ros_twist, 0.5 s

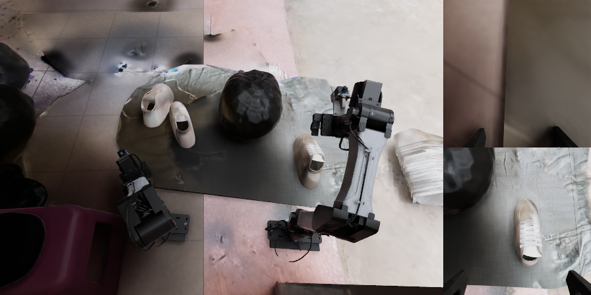R 276 -296 347, 50 0 -87, -2 -100 -1, 95. L 201 406 42, 51 40 -76, 62 -79 0, 63. Camera -180 33 978, 49 1 -87, 7 -100 2

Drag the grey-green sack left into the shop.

right_twist: {linear: {x: 0.000, y: 0.000, z: 0.000}, angular: {x: 0.00, y: 0.00, z: 0.00}}
right_gripper: {position: 0.095}
left_twist: {linear: {x: 0.001, y: 0.001, z: -0.024}, angular: {x: 0.00, y: 0.00, z: 0.00}}
left_gripper: {position: 0.058}
